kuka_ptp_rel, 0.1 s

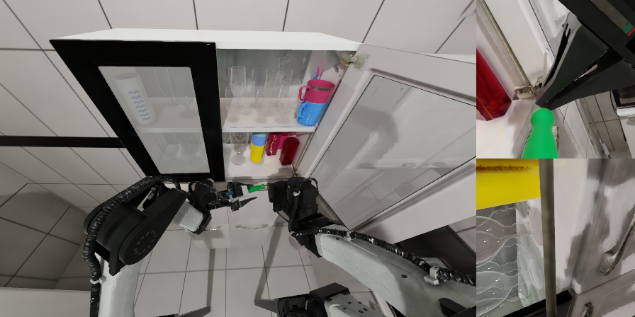R joints 7 72 22 22 -3 88, 352 -186 110, 86 16 -48, -47 -9 -88, 5. L joints -31 127 48 77 49 24, 337 -113 100, 17 -98 -2, -91 -15 -38, 43. Camera 54 -21 582, 69 -9 -72, -11 -99 2

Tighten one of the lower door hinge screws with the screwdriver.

R: GRIP(0.0)
L: PTP_REL {A1 -0.03, A2 0.07, A3 -0.11, A4 0.26, A5 -0.05, A6 0.00}
L: GRIP(42.0)
